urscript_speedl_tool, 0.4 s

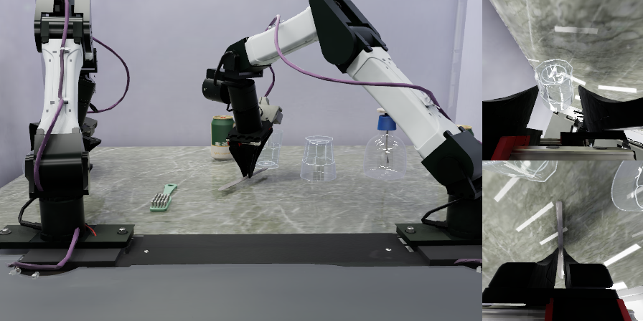R 16 277 1063, 17 94 30, 87 0 -50, 9. L -425 256 1083, -33 94 -11, 94 33 -4, 86. Camera 303, 0 23 97, 100 0 0

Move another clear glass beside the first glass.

speedl(in_tool([-0.017, 0.114, -0.055, -0.10, 0.00, 0.31]), a=5) # right
rq_move(255) # right
speedl(in_tool([-0.002, 0.001, 0.002, 0.00, -0.01, 0.00]), a=5) # left
rq_move(0) # left
